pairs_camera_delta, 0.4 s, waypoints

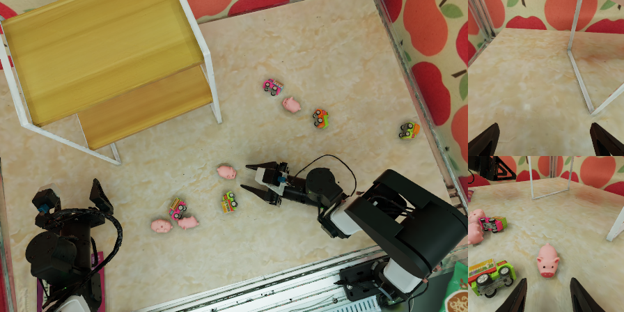R 37 52 733, -93 -22 31, 28 -94 18, 47. L -363 82 690, -29 -77 57, 95 -32 5, 94. Camera 769, 0 -19 -98

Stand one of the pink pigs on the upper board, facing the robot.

R: position x=-50 y=-13 z=+13 rotation rx=+0.3 ry=-0.3 rz=-0.6 grip=-1
